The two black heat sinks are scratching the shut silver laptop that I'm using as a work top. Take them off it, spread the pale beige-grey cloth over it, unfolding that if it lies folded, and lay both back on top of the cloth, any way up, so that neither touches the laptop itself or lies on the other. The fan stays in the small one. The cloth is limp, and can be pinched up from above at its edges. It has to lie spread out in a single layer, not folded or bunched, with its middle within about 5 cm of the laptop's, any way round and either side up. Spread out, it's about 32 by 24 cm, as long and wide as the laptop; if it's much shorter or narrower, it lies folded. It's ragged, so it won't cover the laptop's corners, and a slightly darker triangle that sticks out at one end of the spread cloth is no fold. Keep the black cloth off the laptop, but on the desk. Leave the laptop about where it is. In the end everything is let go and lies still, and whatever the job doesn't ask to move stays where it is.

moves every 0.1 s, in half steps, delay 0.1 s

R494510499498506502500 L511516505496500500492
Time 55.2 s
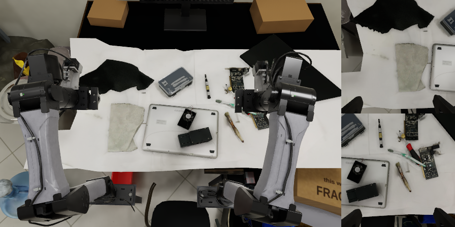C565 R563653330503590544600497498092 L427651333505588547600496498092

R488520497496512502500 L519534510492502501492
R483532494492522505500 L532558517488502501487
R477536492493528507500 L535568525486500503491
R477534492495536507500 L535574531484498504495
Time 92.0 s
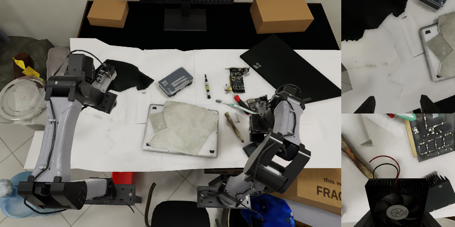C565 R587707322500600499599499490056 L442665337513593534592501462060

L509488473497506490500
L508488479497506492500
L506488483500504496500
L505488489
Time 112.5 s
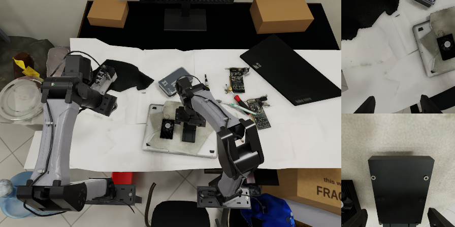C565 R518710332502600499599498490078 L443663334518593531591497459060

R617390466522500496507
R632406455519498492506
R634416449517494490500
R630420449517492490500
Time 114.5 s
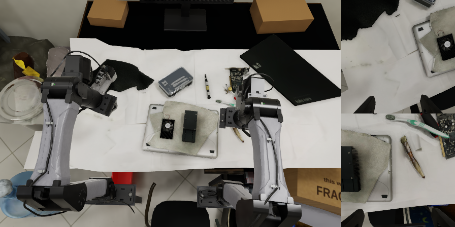C565 R556679322504597524599499490086 L443663334518593531591497459060

hold
hold
hold
hold
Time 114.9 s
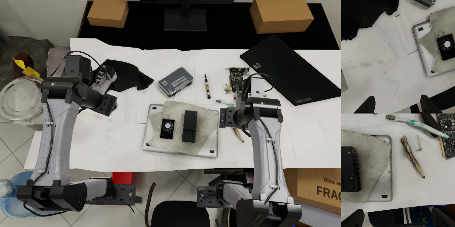C565 R556679322504597524599499490086 L443663334518593531591497459060

hold
hold
hold
hold
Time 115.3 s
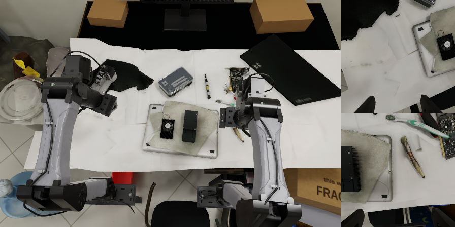C565 R556679322504597524599499490086 L443663334518593531591497459060

hold
hold
hold
hold
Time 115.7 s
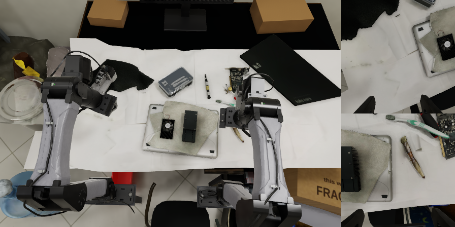C565 R556679322504597524599499490086 L443663334518593531591497459060

done
